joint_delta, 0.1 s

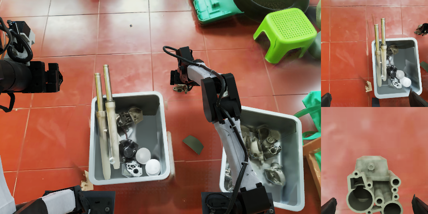R joints 16 167 126 -30 7 16, 568 -110 87, 36 -2 -93, -3 -100 1, 91. L joints 13 77 100 -84 7 10, 278 296 561, 49 -1 -87, 2 -100 2, 92. Camera -26 4 1056, 43 0 -90, 1 -100 1

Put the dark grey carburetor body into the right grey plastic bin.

R501531525508501502501
